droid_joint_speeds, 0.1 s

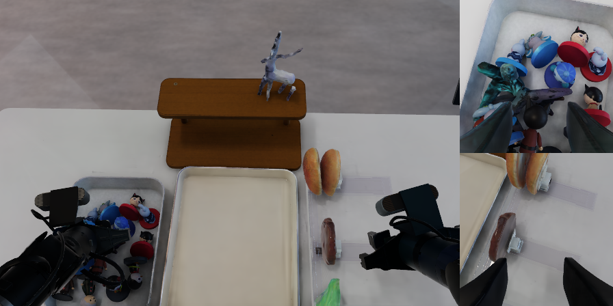R joints 19 64 -49 0 45 0, 276 -213 199, 54 19 -82, 33 -94 -1, 42. L joints -18 72 -38 27 35 -49, 287 277 124, 51 12 -85, 22 -98 0, 40. Camera 5 -12 866, 52 7 -85, 6 -100 -4

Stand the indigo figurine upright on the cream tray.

[0.09, 0.20, -0.09, 0.05, -0.04, -0.08, 0.58, -0.04, 0.24, -0.05, 0.06, -0.13, -0.06, 0.61]
